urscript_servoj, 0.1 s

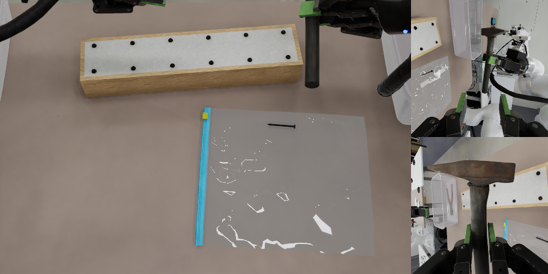R joints 19 -15 -6 -137 72 138 -27, 529 -176 233, 36 75 -56, 3 -61 -80, 22. L joints -10 5 -4 -116 -83 109 33, 543 43 276, -1 -97 -26, -4 -26 97, 45. Camera 15 -10 854, 45 -1 -89, -1 -100 0
servoj([0.3382, -0.2626, -0.1122, -2.3947, 1.2647, 2.4162, -0.4705]) # right
rq_move(191) # right
servoj([-0.1694, 0.0850, -0.0720, -2.0247, -1.4500, 1.9082, 0.5808]) # left
rq_move(123) # left

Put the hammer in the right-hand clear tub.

servoj([0.2483, -0.2408, -0.1123, -2.3148, 0.8809, 2.3731, -0.2566]) # right
rq_move(255) # right
servoj([-0.1411, 0.0601, -0.0452, -2.0312, -1.4195, 1.8517, 0.5645]) # left
